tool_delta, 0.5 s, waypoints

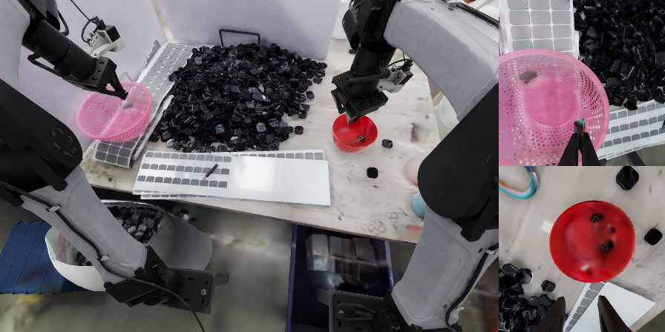R 200 432 338, 7 100 4, 36 1 -93, 34. L -355 376 402, 14 97 22, 94 -6 -33, 5. Camera 553, -7 90 44, 100 8 0

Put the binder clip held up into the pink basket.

R529505518491519537499 L491457501513492506495
